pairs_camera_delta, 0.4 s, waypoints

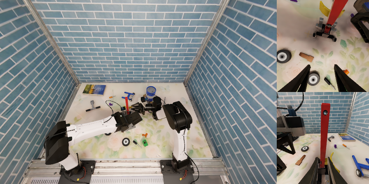R -42 116 782, -100 0 -1, -1 -76 65, 24. L -78 224 726, -2 24 97, 97 -23 8, 58. Camera 801, 1 -64 -77

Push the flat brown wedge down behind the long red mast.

R: position x=+0 y=+1 z=-2 rotation rx=+0.5 ry=-0.1 rz=-0.4 grip=-1 | L: position x=-12 y=+35 z=-10 rotation rx=-6.2 ry=+3.3 rz=+22.0 grip=+1
